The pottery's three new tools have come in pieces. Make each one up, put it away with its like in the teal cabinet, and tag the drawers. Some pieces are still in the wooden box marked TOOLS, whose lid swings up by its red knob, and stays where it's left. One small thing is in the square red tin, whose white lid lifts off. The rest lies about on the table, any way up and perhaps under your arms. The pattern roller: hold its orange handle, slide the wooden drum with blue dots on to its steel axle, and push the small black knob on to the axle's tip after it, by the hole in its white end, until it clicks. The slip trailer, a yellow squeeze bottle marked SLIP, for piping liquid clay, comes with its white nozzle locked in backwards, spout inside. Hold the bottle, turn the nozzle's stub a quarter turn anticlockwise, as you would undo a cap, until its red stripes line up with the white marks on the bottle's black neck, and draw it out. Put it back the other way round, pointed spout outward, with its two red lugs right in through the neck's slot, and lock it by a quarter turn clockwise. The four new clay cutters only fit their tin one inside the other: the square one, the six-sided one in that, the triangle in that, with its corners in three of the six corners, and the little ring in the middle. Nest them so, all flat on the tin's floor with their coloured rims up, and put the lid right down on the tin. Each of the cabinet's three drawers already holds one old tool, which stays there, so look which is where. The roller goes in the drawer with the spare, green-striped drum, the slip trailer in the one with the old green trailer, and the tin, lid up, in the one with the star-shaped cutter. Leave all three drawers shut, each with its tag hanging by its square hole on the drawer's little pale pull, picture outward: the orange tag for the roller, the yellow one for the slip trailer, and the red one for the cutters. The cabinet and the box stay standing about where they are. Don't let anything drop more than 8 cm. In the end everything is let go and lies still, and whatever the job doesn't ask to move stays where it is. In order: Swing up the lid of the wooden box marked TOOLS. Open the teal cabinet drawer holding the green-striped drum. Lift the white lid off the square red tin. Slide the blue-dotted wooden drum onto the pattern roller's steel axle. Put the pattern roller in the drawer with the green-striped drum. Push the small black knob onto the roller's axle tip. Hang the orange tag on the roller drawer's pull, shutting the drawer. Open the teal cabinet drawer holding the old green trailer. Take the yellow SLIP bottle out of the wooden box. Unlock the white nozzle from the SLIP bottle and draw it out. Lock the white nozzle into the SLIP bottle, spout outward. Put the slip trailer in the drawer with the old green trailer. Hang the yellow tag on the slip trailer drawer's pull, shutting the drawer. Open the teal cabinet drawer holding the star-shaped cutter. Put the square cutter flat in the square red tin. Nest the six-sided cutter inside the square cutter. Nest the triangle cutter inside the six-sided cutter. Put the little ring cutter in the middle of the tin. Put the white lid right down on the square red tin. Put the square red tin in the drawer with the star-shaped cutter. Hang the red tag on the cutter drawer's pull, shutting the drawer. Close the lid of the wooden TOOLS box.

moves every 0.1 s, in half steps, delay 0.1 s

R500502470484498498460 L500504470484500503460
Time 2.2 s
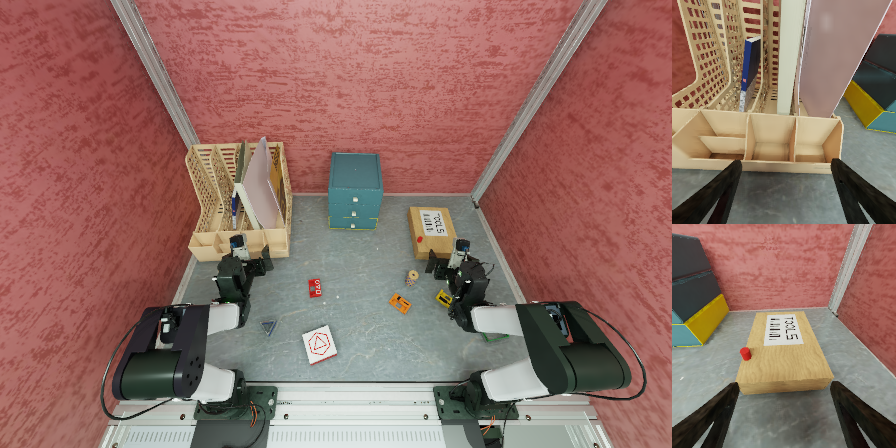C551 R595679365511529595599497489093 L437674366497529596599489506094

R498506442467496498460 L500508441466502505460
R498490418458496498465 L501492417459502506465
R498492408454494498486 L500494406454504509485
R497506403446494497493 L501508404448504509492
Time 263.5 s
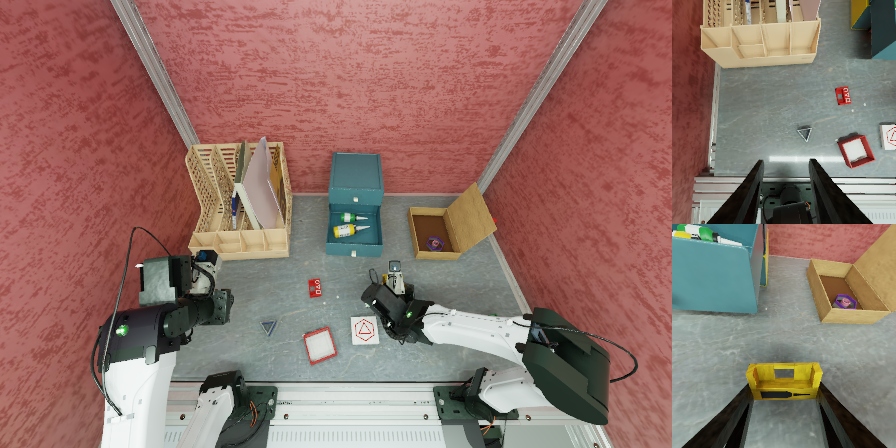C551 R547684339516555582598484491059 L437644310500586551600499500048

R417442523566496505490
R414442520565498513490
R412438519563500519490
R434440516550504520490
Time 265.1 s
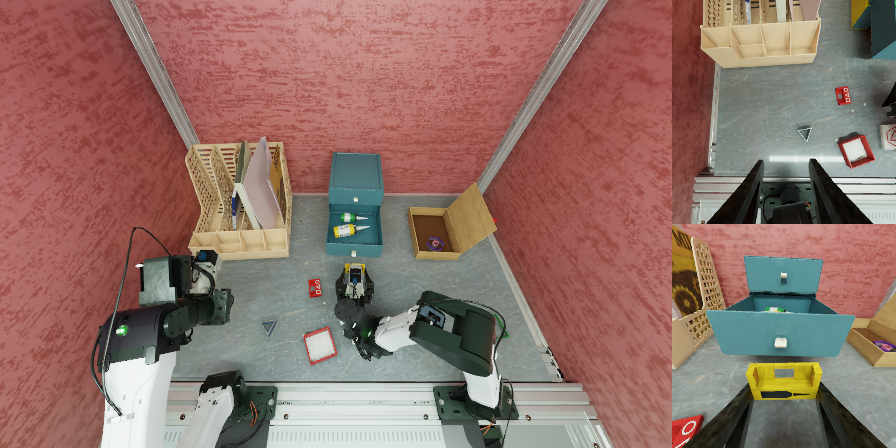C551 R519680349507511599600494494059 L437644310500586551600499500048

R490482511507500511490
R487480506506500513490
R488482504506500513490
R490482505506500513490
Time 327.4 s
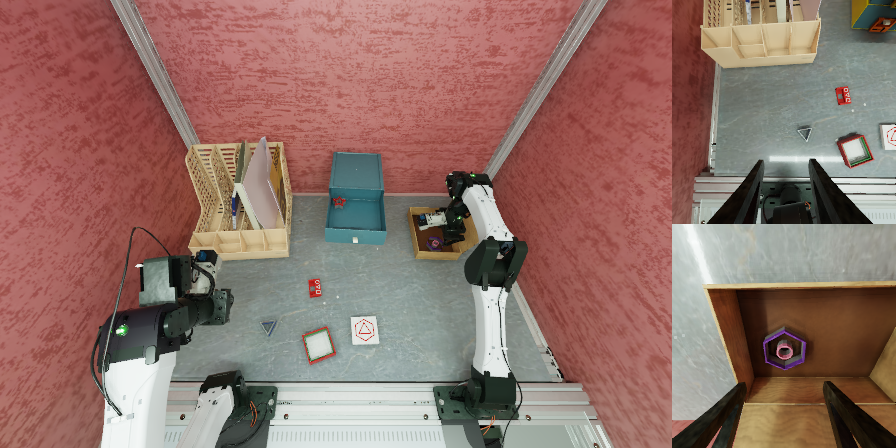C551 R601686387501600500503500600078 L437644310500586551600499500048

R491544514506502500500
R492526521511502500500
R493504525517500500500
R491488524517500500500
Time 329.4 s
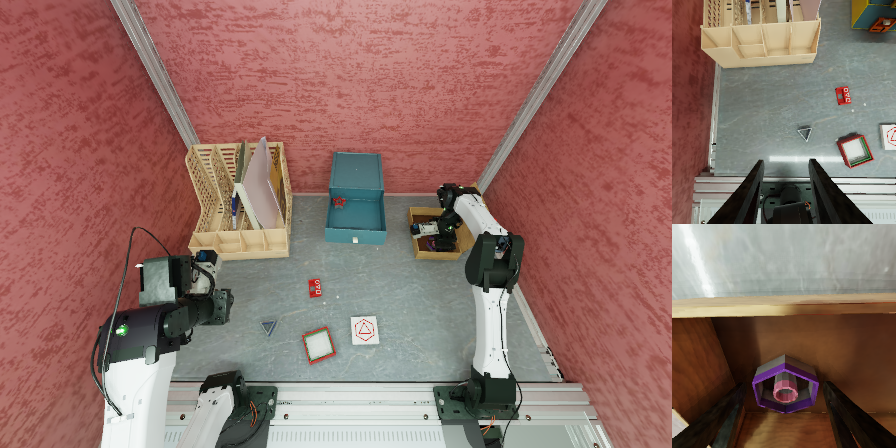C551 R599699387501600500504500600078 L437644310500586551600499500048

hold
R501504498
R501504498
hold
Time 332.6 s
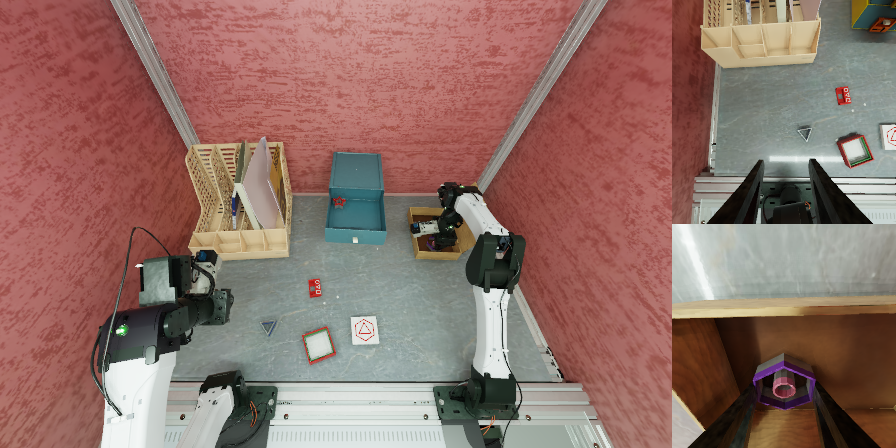C551 R599697387500600501504499600054 L437644310500586551600499500048

R502408507518500498490
R486394480520494499490
R473370456522490499490
R465376438517486500490
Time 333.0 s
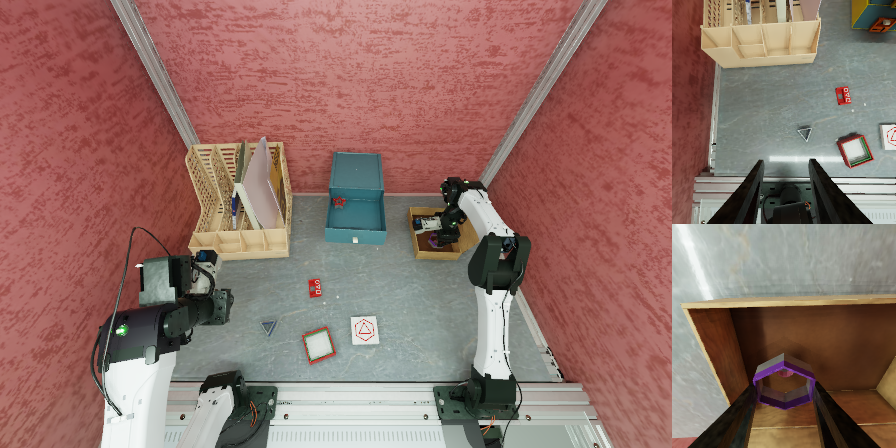C551 R599689385500600503504497600054 L437644310500586551600499500048

R457398442513484500490
R452430440506484500490
R464460453502488501490
R464460448500488500490
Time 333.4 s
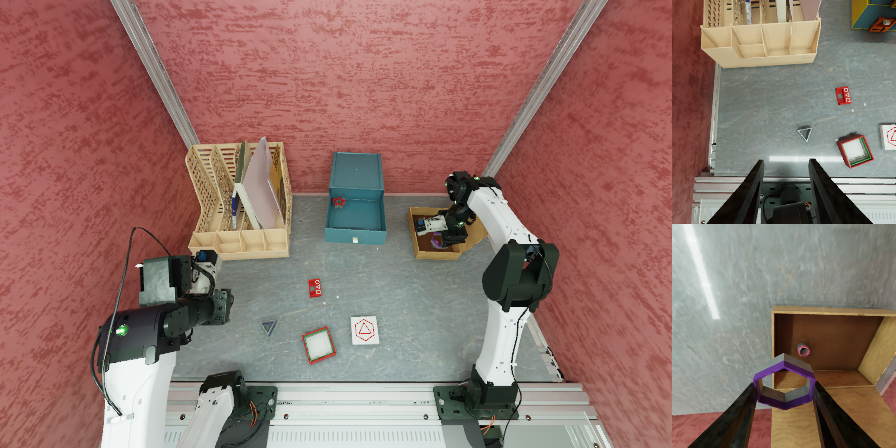C551 R593675375500600507497493600054 L437644310500586551600499500048

R460450445504488501490
R452442433504484501490
R461446450506488502490
R453458453504486501490
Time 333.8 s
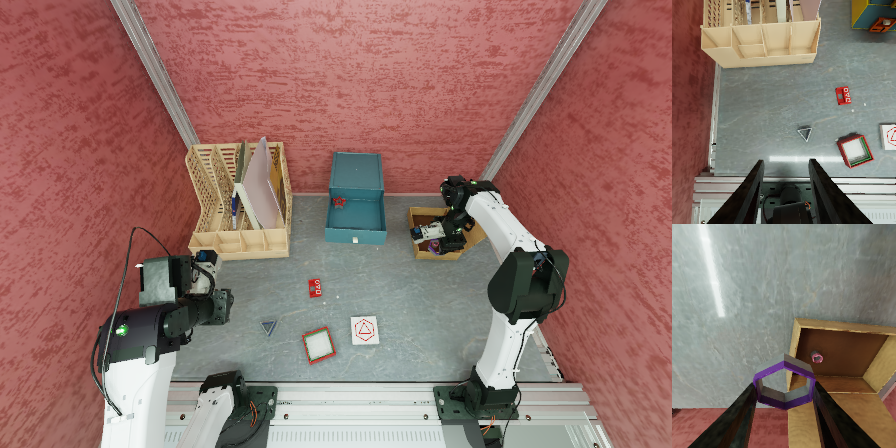C551 R587671366499600506490494599054 L437644310500586551600499500048

R446474448502484501490
R434482437498480499490
R426480441502478501490
R426480447504480501490
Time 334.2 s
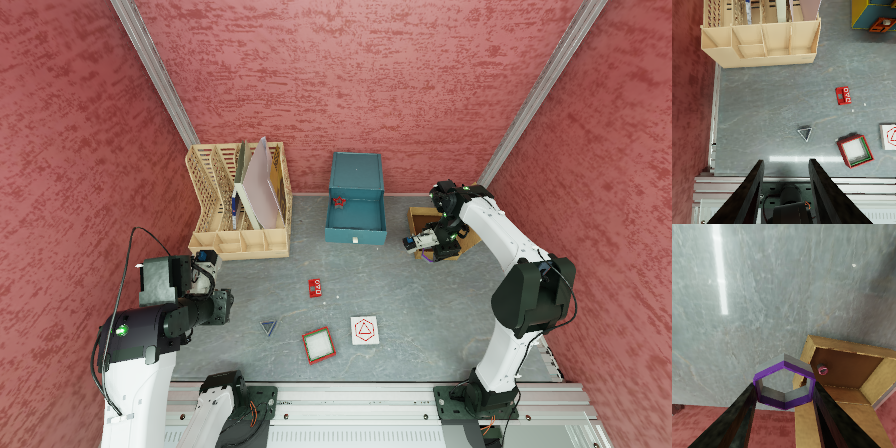C551 R578670358499600503480496598054 L437644310500586551600499500048

R429486450504480501490
R450488467504488501490
R450490469504490501490
R445490463504490501490
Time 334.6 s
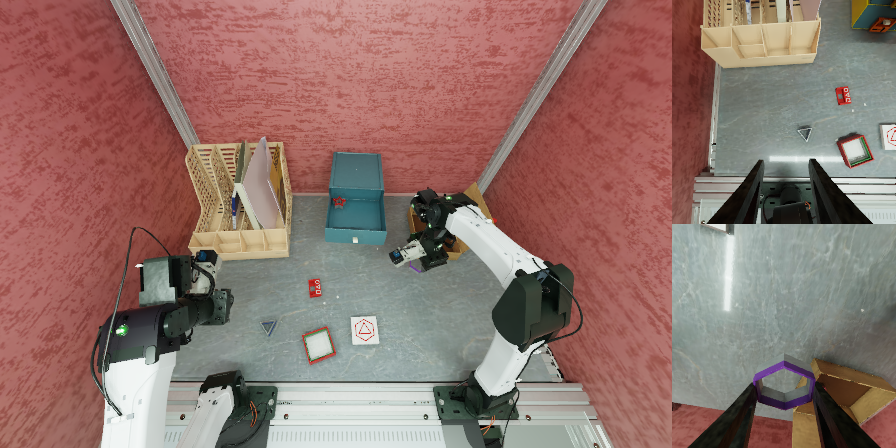C551 R567671350499600501468498595054 L437644310500586551600499500048

R432492452504484501490
R445488463504488501490
R447488466504490501490
R445490463504490501490
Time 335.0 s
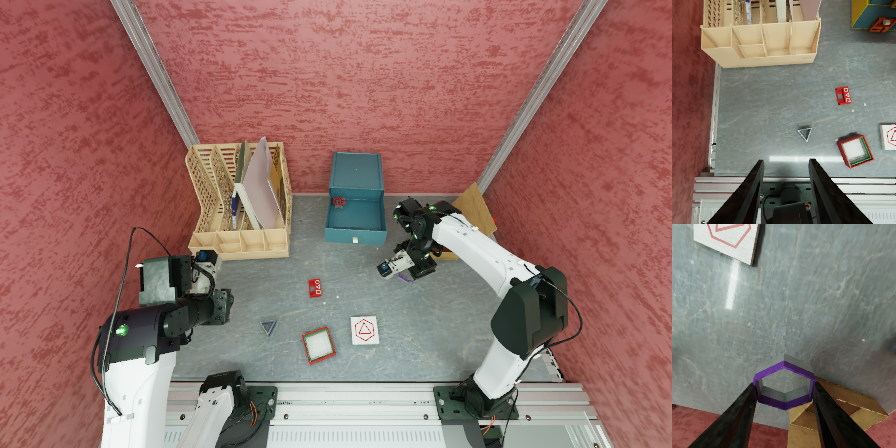C551 R558672343500600500458500591054 L437644310500586551600499500048

R436494453502486501490
R448490462502488501490
R449488464504488501490
R448490462502488501490
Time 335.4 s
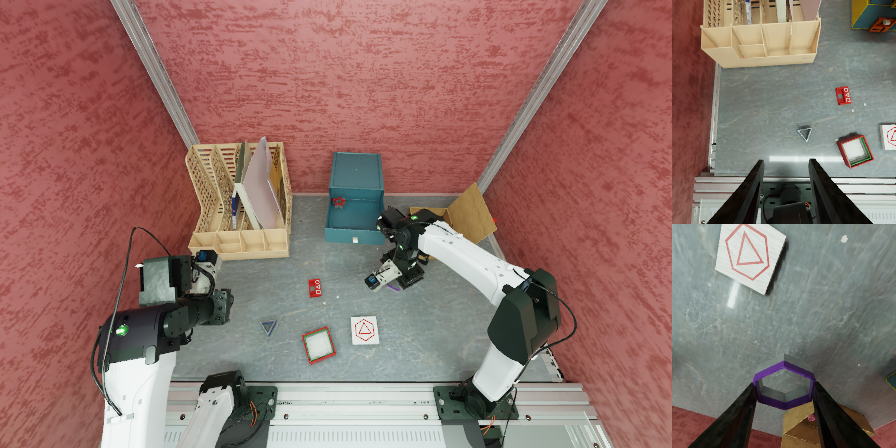C551 R548673337501600498450502586054 L437644310500586551600499500048

R436494453502486501490
R449494460502488501490
R451498461500490500490
R448502462498488499490
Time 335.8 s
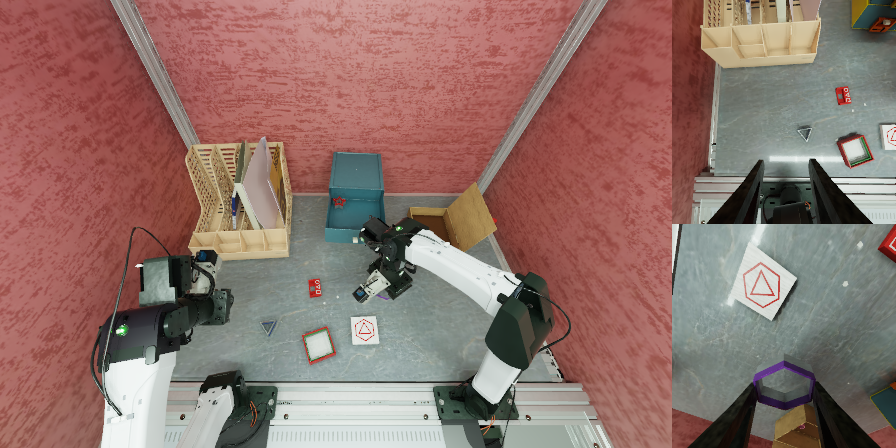C551 R539674330501600498441502581054 L437644310500586551600499500048

R436506453497484497490
R447504464497488497490
R447502466499488497490
R445500463499488497490
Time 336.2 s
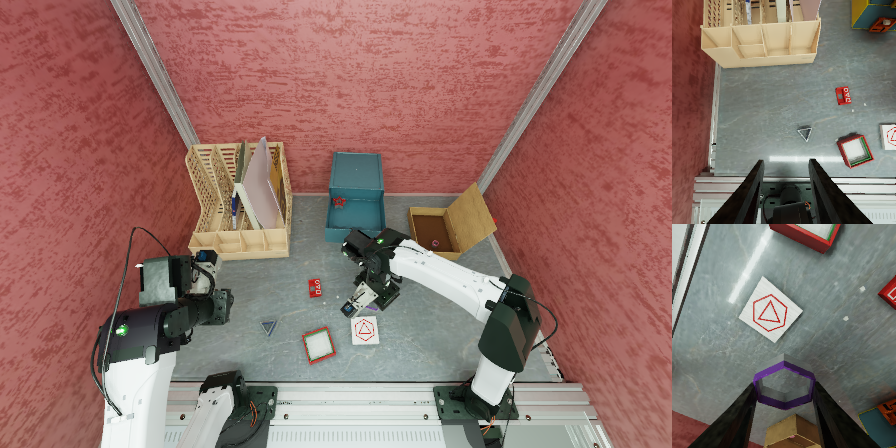C551 R530676323502600497433504574054 L437644310500586551600499500048

R434500454497484497490
R451500461497488497490
R453500459496488494490
R452500457496488494490
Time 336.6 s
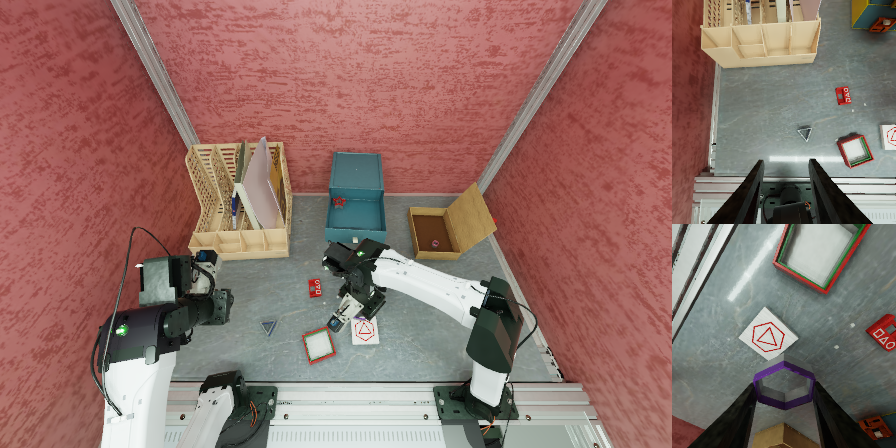C551 R520677317504600496426505567054 L437644310500586551600499500048

R437502451496484494490
R430506440496478492490
R432504441496478492490
R435504444496480492490
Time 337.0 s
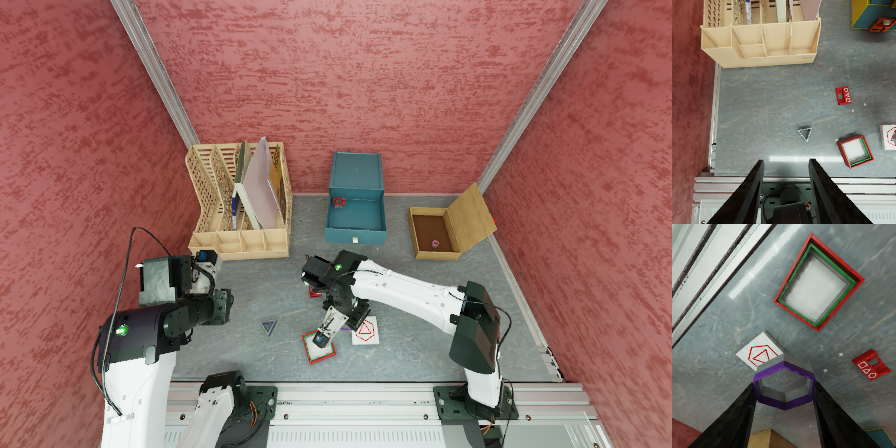C551 R509679310506600496419507558054 L437644310500586551600499500048

R462500463496490492490
R465504468498490495490
R468506471498492495490
R459508472499490497490
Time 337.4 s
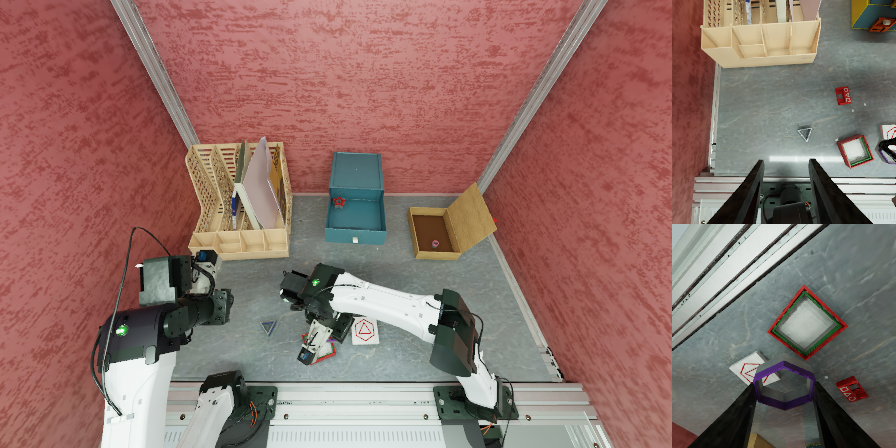C551 R501680304508600495414509551054 L437644310500586551600499500048

R460510468499490497490
R475508474499492497490
R489510483
R495512490
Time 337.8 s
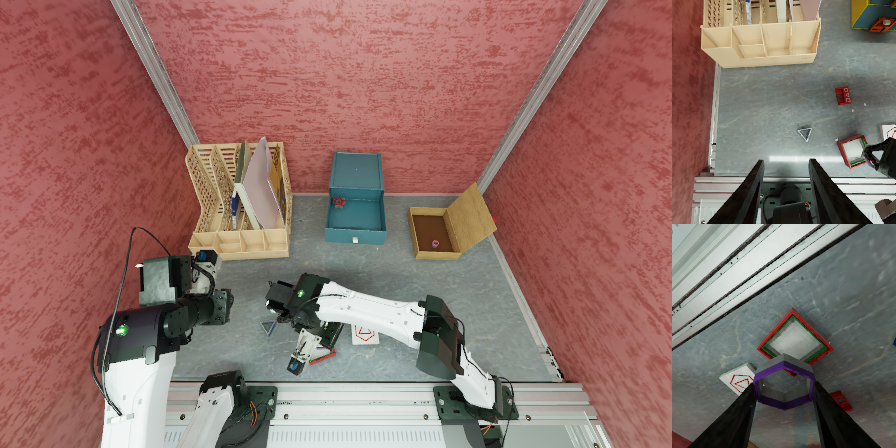C551 R494683300507600496411509546054 L437644310500586551600499500048

R496516492
R496522492
R497526490
R495526490
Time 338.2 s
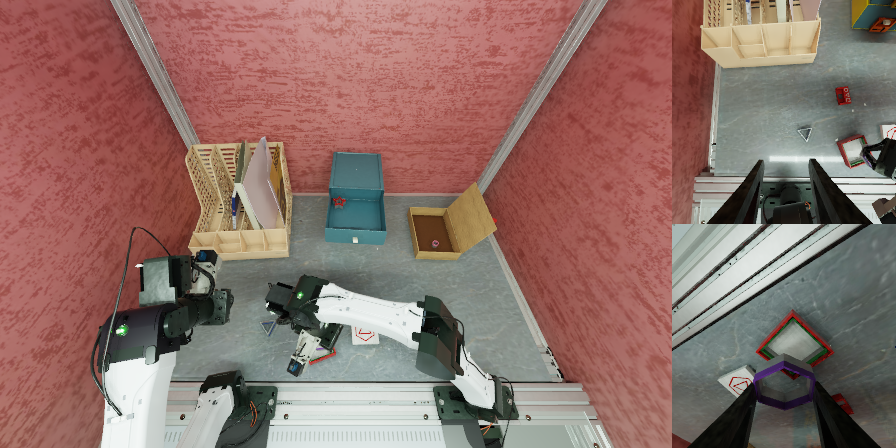C551 R494684300508600496411509545054 L437644310500586551600499500048

R493526491499498497490
R493520491
R496516492
R498510493
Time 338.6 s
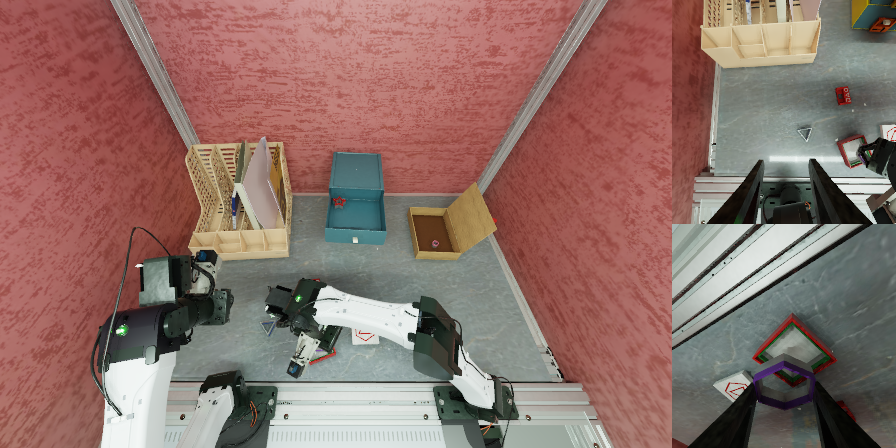C551 R493687300508600496411509545054 L437644310500586551600499500048

R498506493
R499504491
R498504493
R500504494
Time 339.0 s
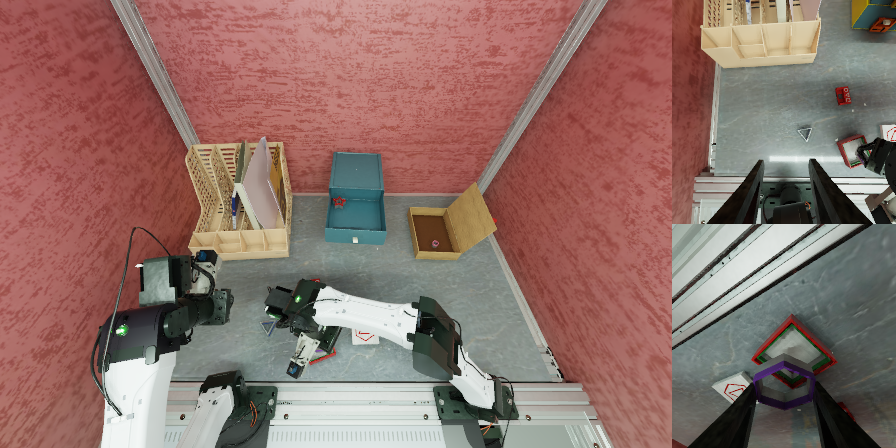C551 R493688300508600496411509545054 L437644310500586551600499500048

R501504496
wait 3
R498504495
R496510492500498500490
R495514492
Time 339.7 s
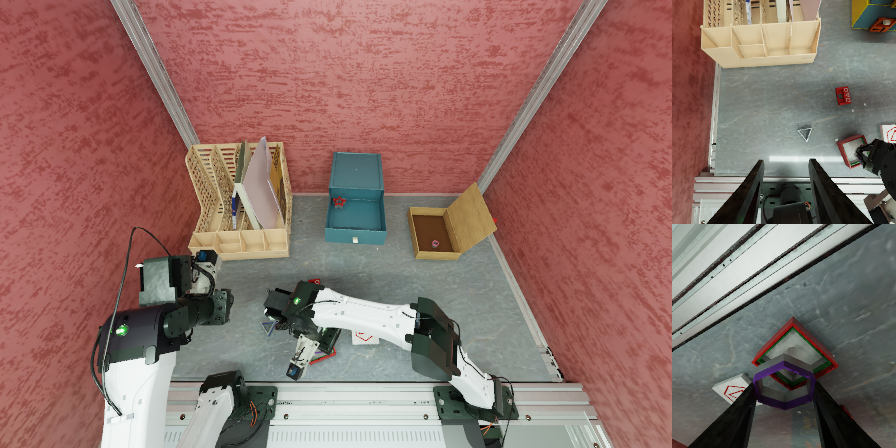C551 R493688299509600496411510544054 L437644310500586551600499501048

R493514495
R495516502
R495514507
R495514509
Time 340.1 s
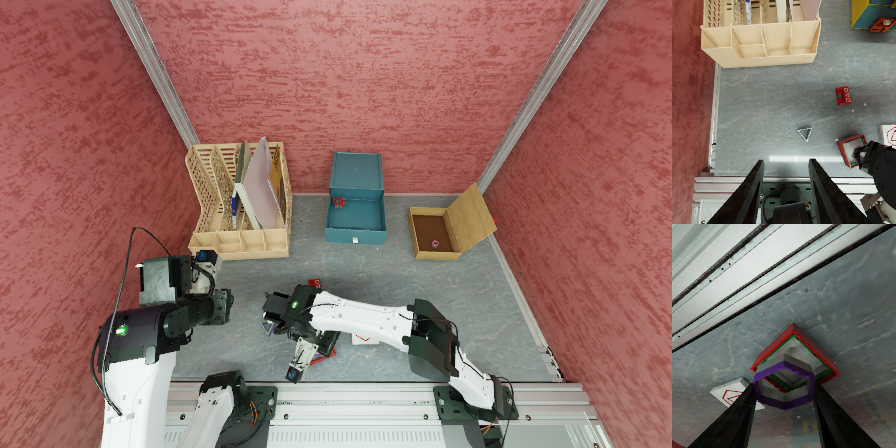C551 R492690298509599495410510543054 L437644310500586551600499501048

R497510509
R497508508
R499504508
R499502508
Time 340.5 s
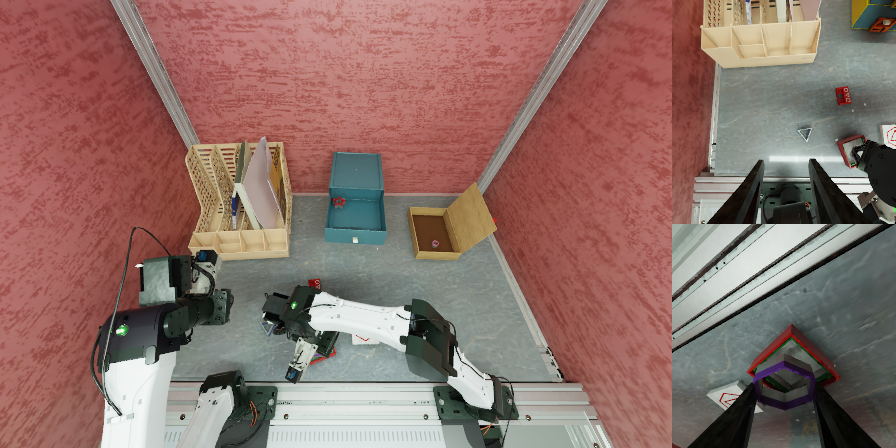C551 R492691298509599495410510543054 L437644310500586551600499501048

R499502508
R499502508
R500502506
R501502504
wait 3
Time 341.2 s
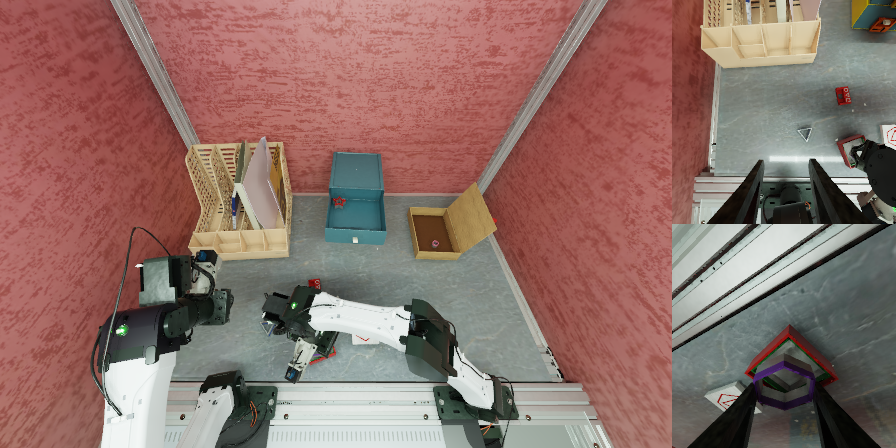C551 R492692298509600496410510543054 L437644310500586551600499501048

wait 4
R499502502
R499504504
R499506504
R498508506
R498510506
R498510506
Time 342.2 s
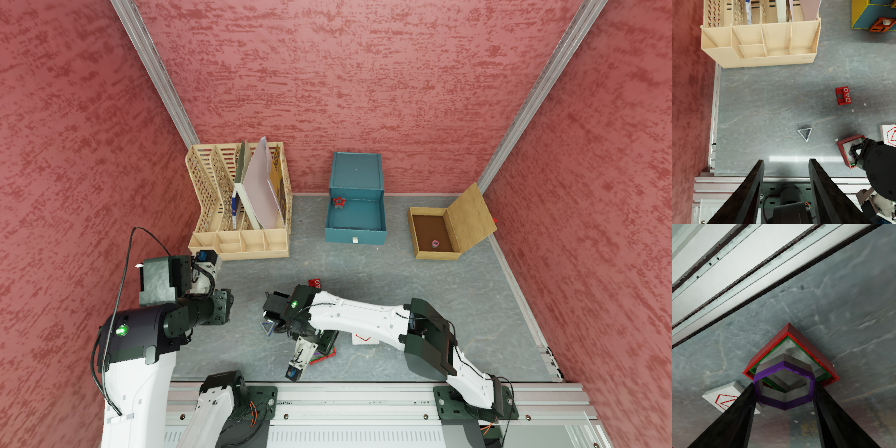C551 R492692299509600496410510543054 L437644310500586551600499501048

R498508506
R496508505
R495506502
R492504504
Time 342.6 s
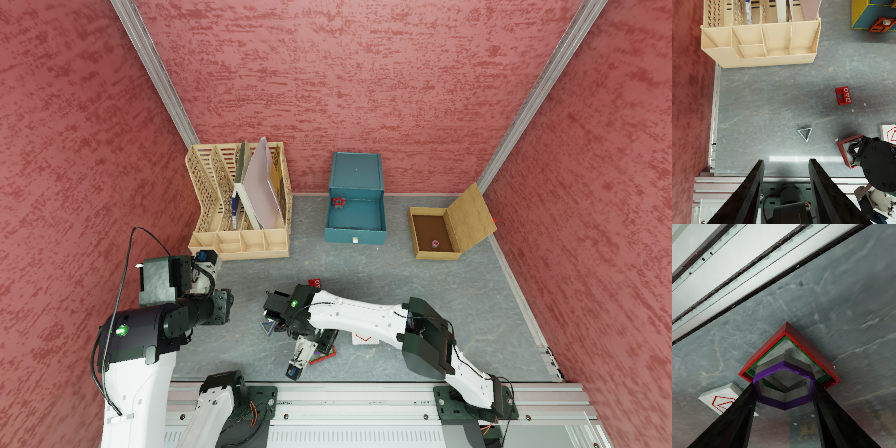C551 R492694300509599495410510543054 L437644310500586551600499501048

R492502504
R490500503
R492502504
R490504503
R492508504
R493512502
R495512502
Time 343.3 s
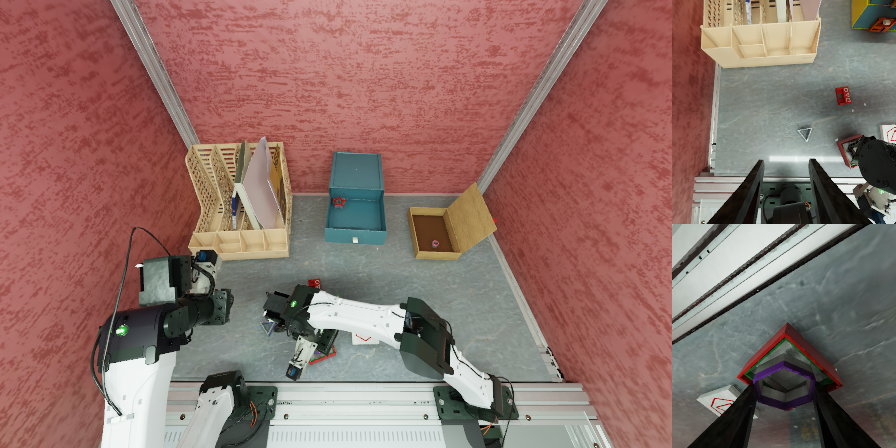C551 R491695300509599495410511543054 L437644310500586551600499501048

R497510501
R497504501
hold
hold
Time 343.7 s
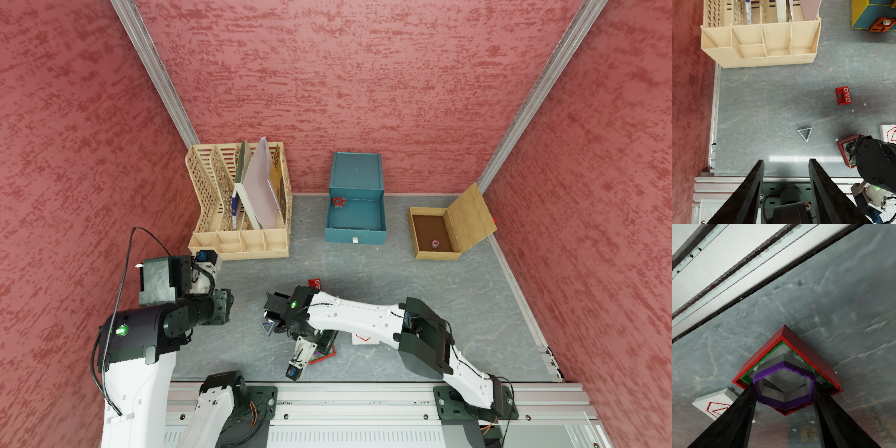C551 R491696300509599495410510543054 L437644310500586551600499501048

hold
R497500501501500498514
R497500501501500498510
R497498501500500500508
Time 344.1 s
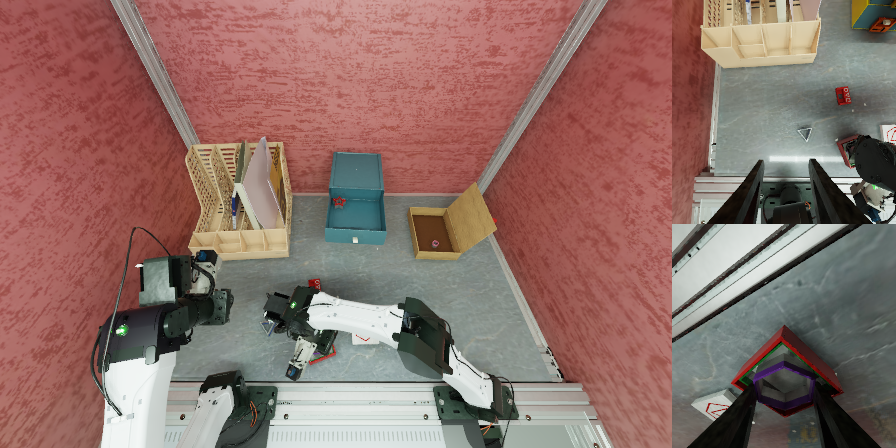C551 R491697300509599495410510543059 L437644310500586551600499501048

R499494502
R500492500
R500492500
R504482499501500498500
R507470498
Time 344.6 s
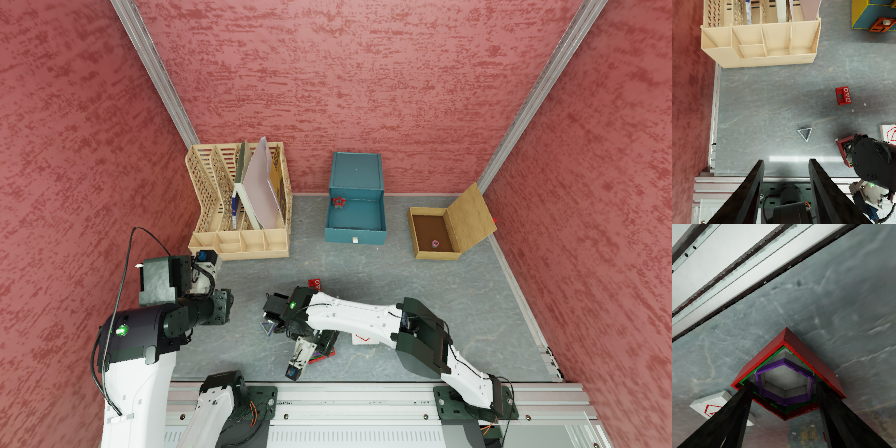C551 R491697300510599495410511543063 L437644310500586551600499501048

R508458501
R510452502
R507442509
R507436515502500501500
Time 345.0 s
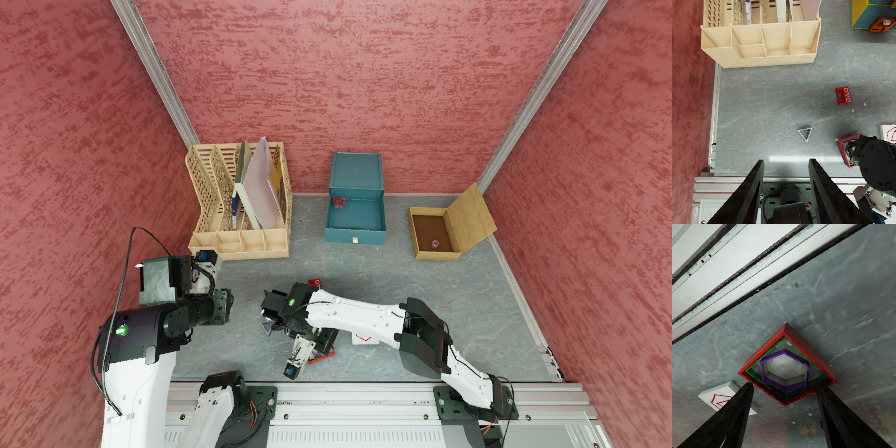C551 R491693300509599495410511543063 L437644310500586551600499501048

R510454512
R518482504500500494500
R518494498498498493500
R511496500
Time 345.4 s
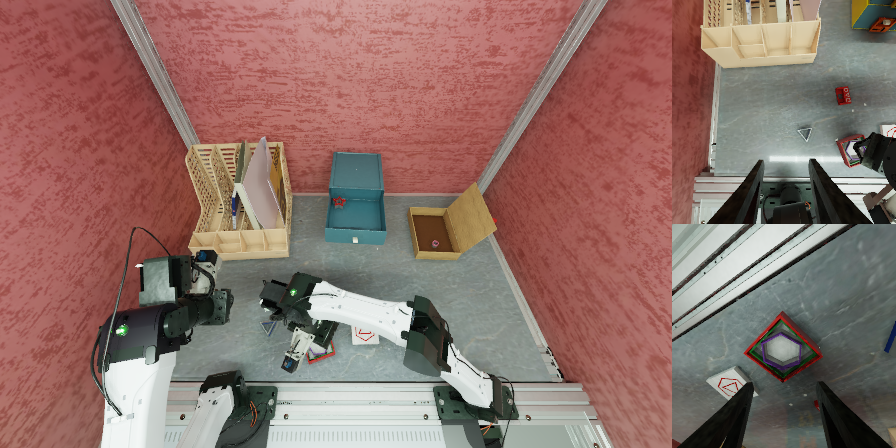C551 R490685302508600496410509544063 L437644310500586551600499501048

R506496500
R504498499
R504500499
hold
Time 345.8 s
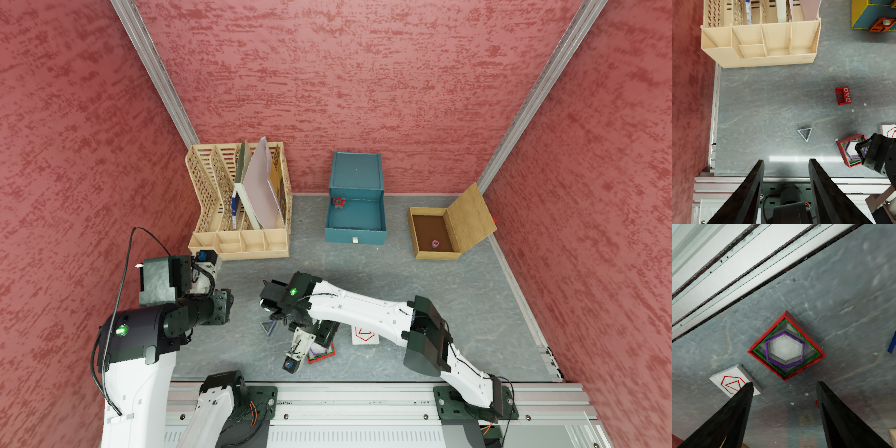C551 R491685302509600495410510543063 L437644310500586551600499501048

hold
R502500501505540498500
R502500501508580495500
R502500501511614493500
R502500501513632494500
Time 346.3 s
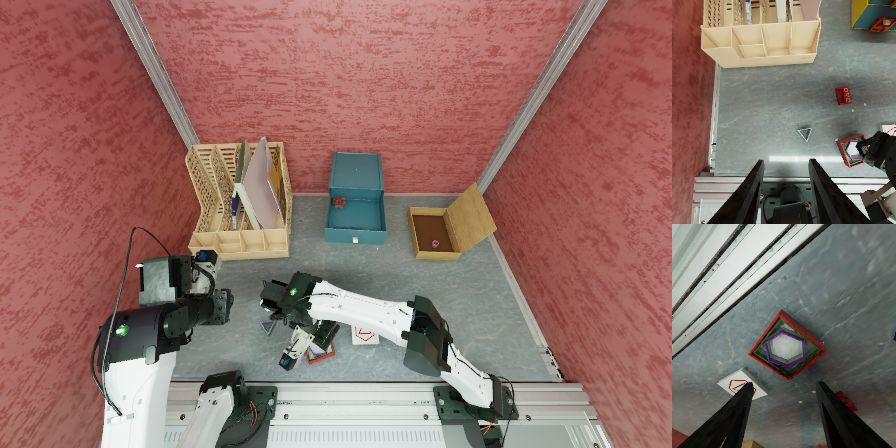C551 R491685302509599496420510559063 L437644310500586551600499501048

R499500502513642494500
R499500502515646495500
R497500501515650495500
R498500499515650495500
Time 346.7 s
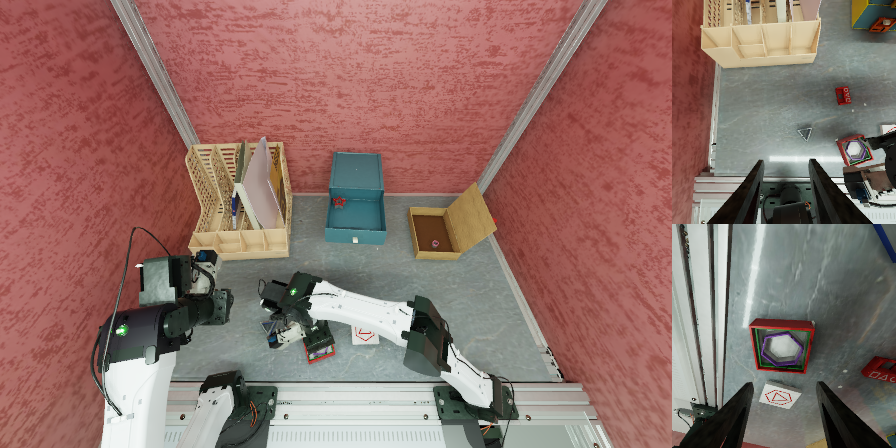C551 R493685302510599496472506596063 L437644310500586551600499501048

R512492509512624507500 L509520499491506501515
R526482516510596519500 L515542499482512502515
R547466517513572524500 L522560499476516502508
R544442525515558533500 L522566499473518503500
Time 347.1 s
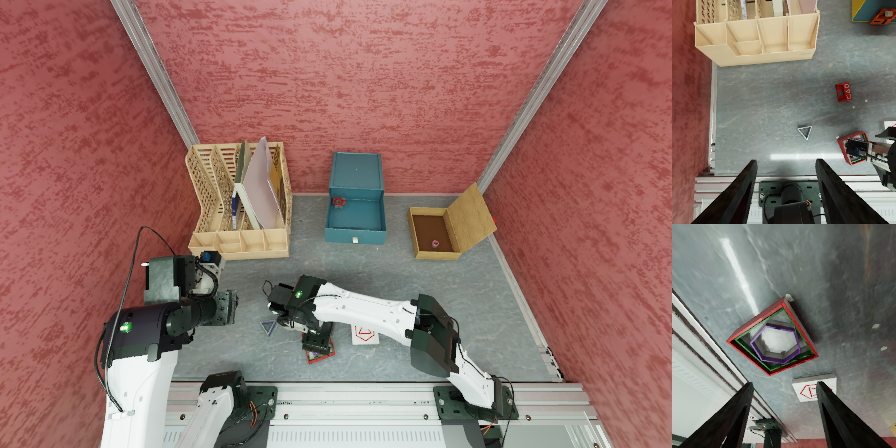C551 R500687301514599495527501596063 L438647310502588547600500497062

R542438524517548536500 L521562501475518504500
R521456518513534528500 L514540503484512503500
R525468513511530523500 L514540503486512503500
R536474513510530521500 L516544502486514503500
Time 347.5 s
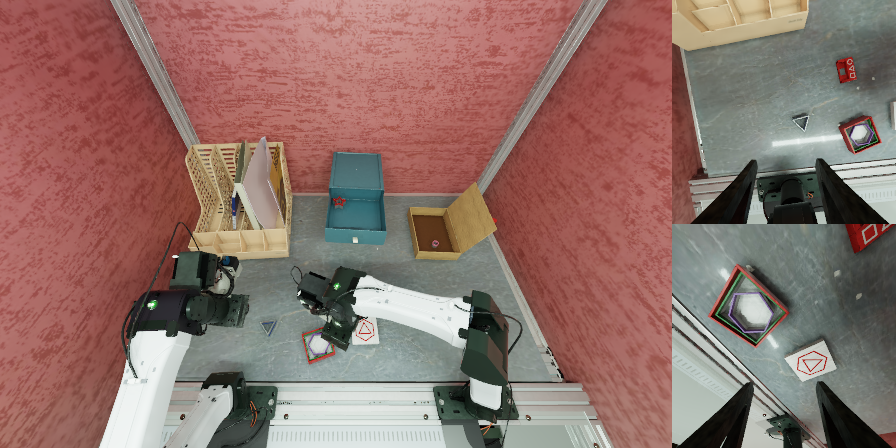C551 R510679303503600499547499588063 L442656310504594534599499489062

R560470511510532519500 L522556499480520503500
R538464514510526519500 L516542502484514503500
R537460516514526520500 L516542502483514505500
R541468515515528518500 L518544502485516507500
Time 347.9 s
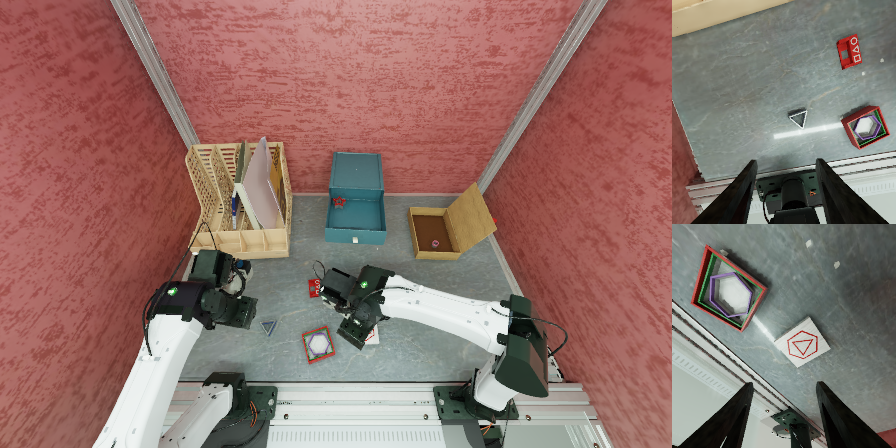C551 R520676302501600501557499582063 L444663310506597525598499482062

R564470513513532516500 L522556499480520508500
R571462515517534517500 L522562497478520507500
R574460519517536517500 L522564497478520507500
R572462518518534515500 L523564496478520507500
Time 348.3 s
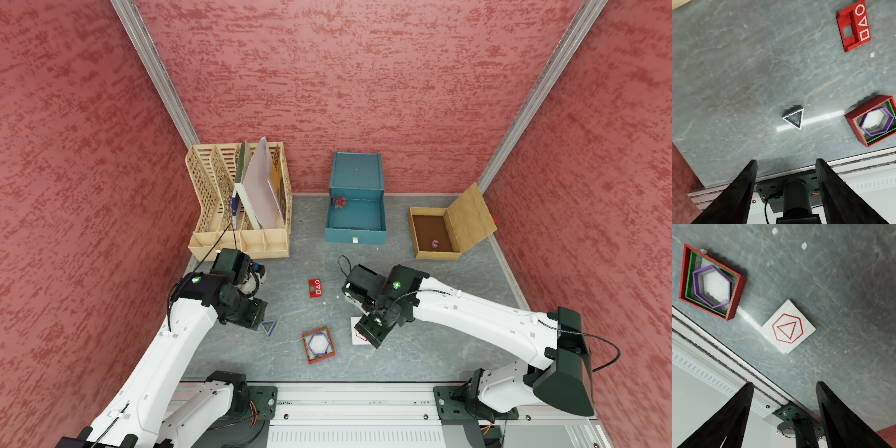C551 R532671303495600506568499573063 L448672310504599513596499471062

R570466517518534515500 L516562491483516506500
R575468515517534513500 L510560489485512505500
R577470511517532511500 L506560485487508506500
R579468512518532509500 L502540490492506504500
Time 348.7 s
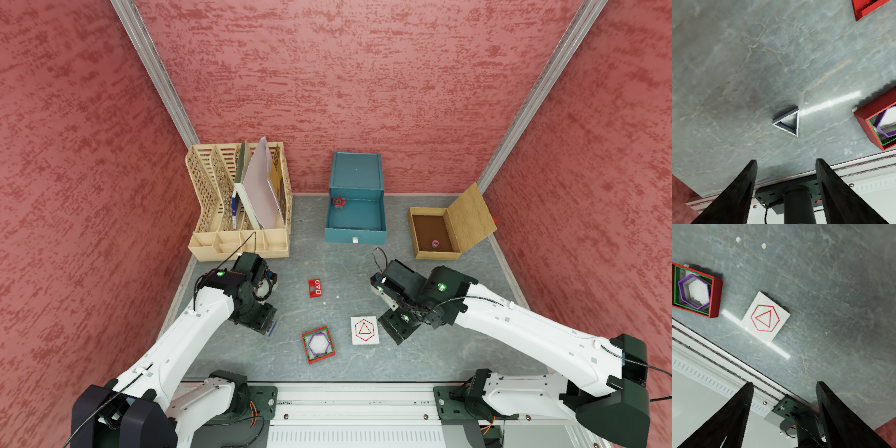C551 R545666304491599514579499561063 L451682309502600502593499464062

R581470512518532509500 L500520494495504502500
R576472513516530508500 L499506497
R579472512519530507500 L499504496
R579472512519528507500 L499504491
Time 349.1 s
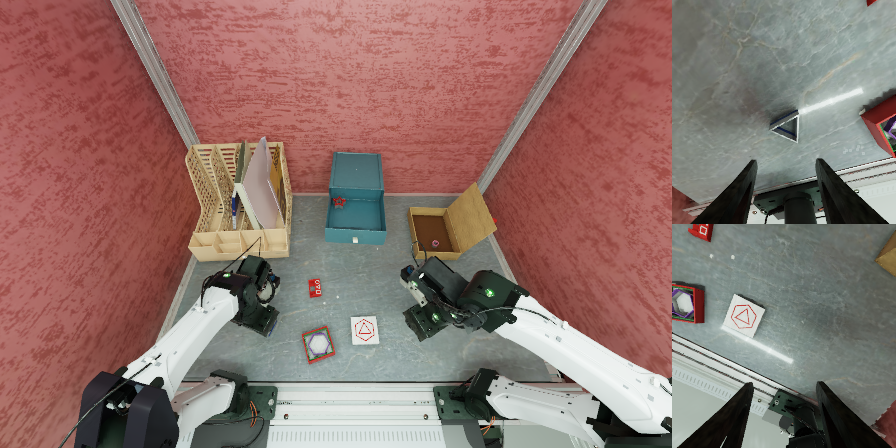C551 R558661305489597522588499548063 L451685309502600501593499463062

R572474512517526506500 L499504491
R574472514519524505500 L499504491
R574472514519522505500 L499504491
R567474514520518503500 L499502491
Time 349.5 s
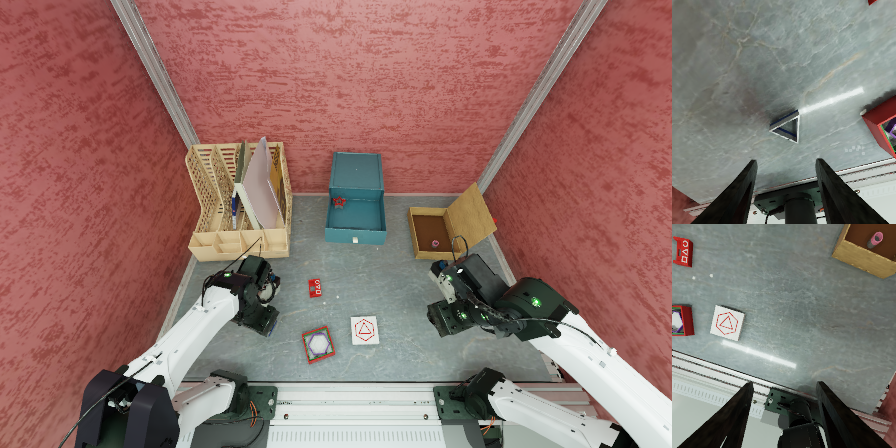C551 R570656306491595531595499532063 L451686309501600501593499463062

R567472516520520503500 L498502493
R562474516519518505500 L498502493
R555472518519518505500 L498502495
R538474518518512504500 L499500496
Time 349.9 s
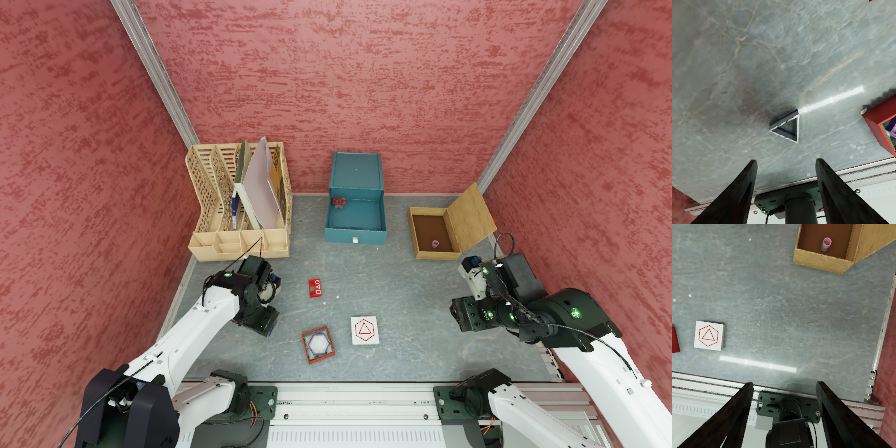C551 R584652307497592539599497516063 L451686309501600500593499462062

R525476518518506504500
R521474518518506504500
R520472520518508504500
R516472521518506504500
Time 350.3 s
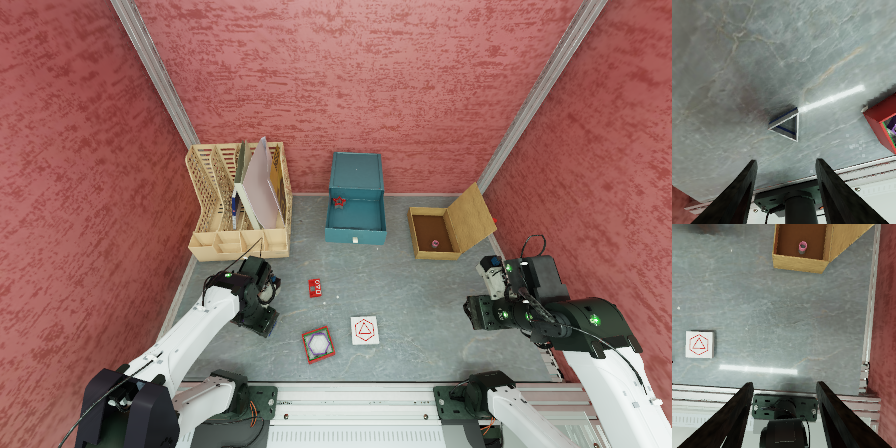C551 R590651307500591542600497508063 L451686308501600499593499462062

R512472519519504505500
R510472519518504504500
R508472518518504502500
R510472521518504502500
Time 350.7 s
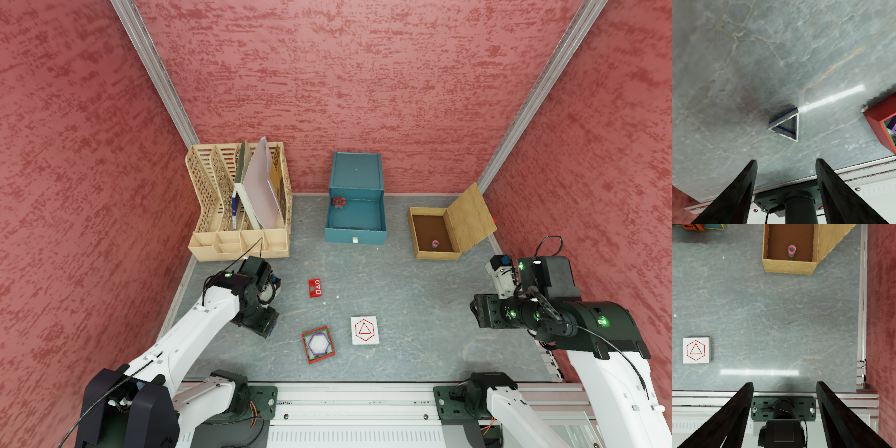C551 R594650307501590543600497503063 L451686308501600499593499462062

R510474521518504502500
R506476519518502502500
R499476521518500502500
R495476519516498502500
